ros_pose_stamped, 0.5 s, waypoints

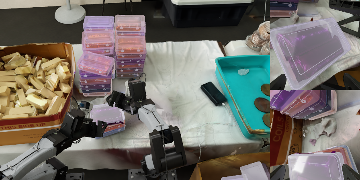R 299 -58 164, 55 57 -61, 3 -75 -66, 92. L 206 32 140, 62 -51 -59, -37 -86 34, 92. Camera -433 -86 1138, 63 -5 -77, -7 -100 1
right_pose: {position: {x: 0.2995, y: -0.0584, z: 0.1637}, orientation: {x: -0.893, y: 0.089, z: -0.275, w: 0.344}}
right_gripper: {position: 0.0922}
left_pose: {position: {x: 0.2061, y: 0.0319, z: 0.1398}, orientation: {x: 0.887, y: -0.106, z: 0.381, w: 0.239}}
left_gripper: {position: 0.0922}

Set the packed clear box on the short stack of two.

right_pose: {position: {x: 0.3064, y: -0.0615, z: 0.1679}, orientation: {x: -0.891, y: 0.089, z: -0.288, w: 0.340}}
left_pose: {position: {x: 0.2067, y: 0.0411, z: 0.1341}, orientation: {x: 0.885, y: -0.092, z: 0.391, w: 0.235}}
left_gripper: {position: 0.0920}
